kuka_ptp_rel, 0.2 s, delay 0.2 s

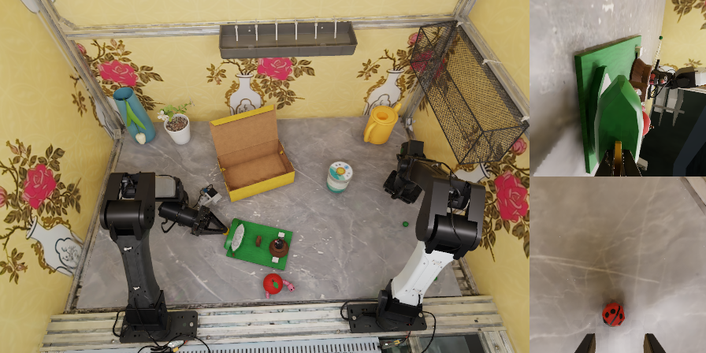R joints -16 108 67 -34 8 24, 369 -437 33, 21 -22 -95, -65 -76 3, 33. L joints -2 125 66 -66 65 38, 262 143 44, -27 -90 -34, -10 -33 94, 4. Camera -122 11 919, 55 0 -84, -3 -100 -2

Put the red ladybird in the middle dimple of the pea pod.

R: PTP_REL {A1 -0.04, A2 1.04, A3 0.17, A4 0.95, A5 -0.01, A6 -0.09}
R: GRIP(31.9)
L: GRIP(0.0)
